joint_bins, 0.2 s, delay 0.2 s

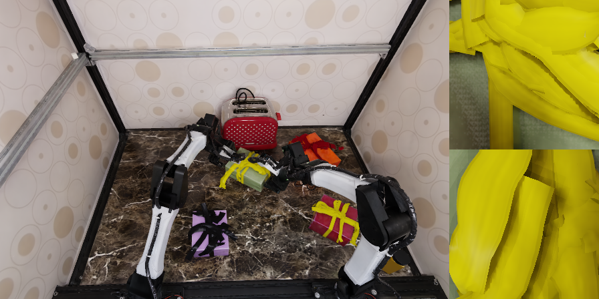R joints 20 102 65 -21 -13 -34, 396 -121 75, 41 39 -83, 81 -57 13, 71. L joints -19 144 131 -58 34 106, 500 36 75, 9 -61 -79, -73 49 -47, 70. Camera -121 77 877, 64 -2 -77, -3 -100 0

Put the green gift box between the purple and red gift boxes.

125 121 123 123 121 116 186 122 105 86 156 124 112 183
